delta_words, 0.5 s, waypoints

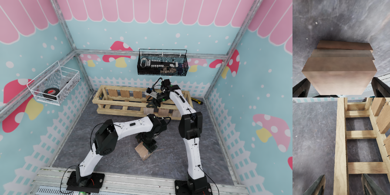R 21 640 566, -81 58 6, 8 2 100, 57. L -2 762 294, -19 97 -17, 69 1 -72, 93. Camera 824, 1 72 70, 100 -1 0

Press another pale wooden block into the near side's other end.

R up 2 near 2 tipaway 1 open 1 L down 8 tipaway 0 close 57
